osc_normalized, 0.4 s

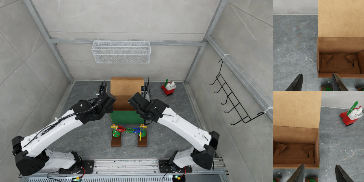R 285 -112 278, 74 -8 -66, -1 -99 11, 50. L 285 121 280, 75 2 -66, 1 -100 -1, 50. Camera -124 -42 876, 65 -2 -76, -1 -100 2

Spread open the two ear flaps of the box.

[0.112, -0.002, -0.105, 0.002, 0.010, 0.009, -0.05, 0.102, 0.009, -0.118, -0.022, -0.001, -0.006, -0.04]
